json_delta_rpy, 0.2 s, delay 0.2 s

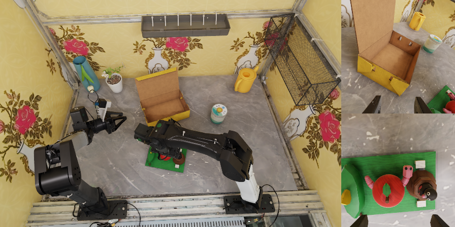R 219 25 108, 23 -10 -97, -30 -95 3, 68. L 373 233 155, 52 -82 -24, -76 -57 32, 35. Camera -122 11 919, 55 0 -84, -3 -100 -2

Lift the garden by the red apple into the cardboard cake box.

{"right": {"position": {"x": -6.3, "y": 5.6, "z": -3.6}, "rotation": {"roll": -0.8, "pitch": -2.1, "yaw": 0.7}, "grip": 0.77}, "left": {"position": {"x": 16.5, "y": 1.5, "z": 0.5}, "rotation": {"roll": -1.3, "pitch": -0.8, "yaw": -1.8}, "grip": 0.41}}
